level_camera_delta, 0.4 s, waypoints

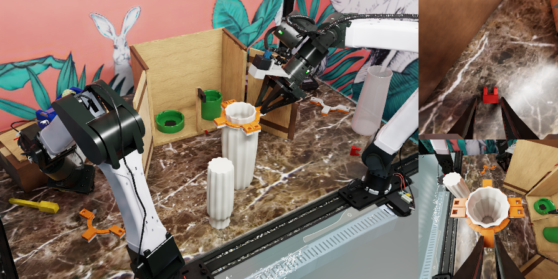R 130 582 863, -65 70 -30, -42 0 91, 19. L -319 778 793, 9 87 49, 98 0 -18, 41. Camera 797, 0 62 78, 100 0 0

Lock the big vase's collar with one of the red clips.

R500500500500500500488 L500504501499499499501
